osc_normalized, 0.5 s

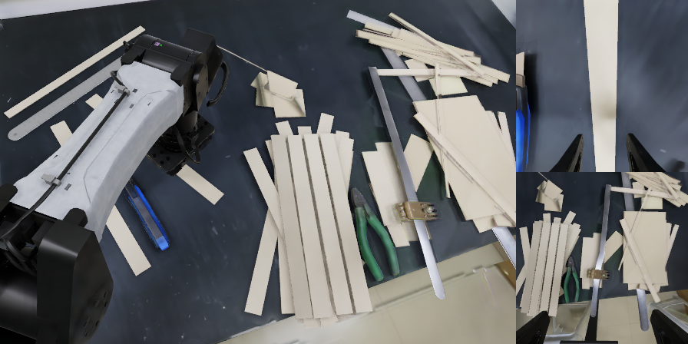R 273 -346 304, 46 1 -89, 2 -100 0, 95. L 442 71 36, 8 6 -100, 63 -78 1, 42. Camera 138 59 599, 41 -19 -89, -20 -97 11

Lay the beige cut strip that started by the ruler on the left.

[0.000, 0.000, 0.000, 0.000, 0.000, 0.000, -1.00, 0.011, -0.005, -0.039, -0.005, 0.000, -0.008, 0.08]
